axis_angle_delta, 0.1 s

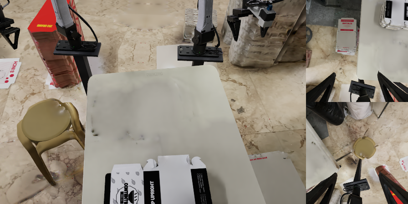R 263 -457 981, 29 1 -96, -38 -92 -13, 92. L 252 423 1055, 48 13 -87, 25 -97 0, 92. Camera 957 133 1597, -59 -3 -80, -6 100 1

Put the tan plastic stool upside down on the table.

right position: -0.3 -2.6 -2.3; rotation: 0.59 0.13 -0.80 9.0
left position: -1.1 2.0 0.1; rotation: -0.07 -0.01 1.00 4.4
